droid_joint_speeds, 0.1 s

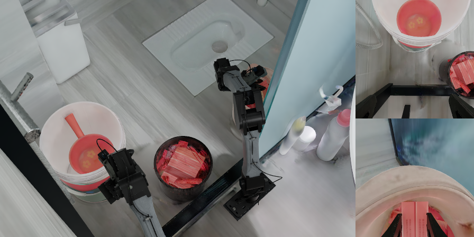R joints -29 124 90 -56 67 88, 282 -552 313, -44 -81 -39, -88 47 1, 32. L joints -15 77 98 -84 -8 -14, 273 167 506, 49 1 -87, 1 -100 0, 92. Camera -224 349 1874, 35 -31 -89, -66 -75 0

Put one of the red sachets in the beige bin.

[-0.02, 0.08, 0.04, 0.01, -0.10, 0.02, 0.77, 0.00, 0.00, 0.00, 0.00, 0.00, 0.00, 0.00]
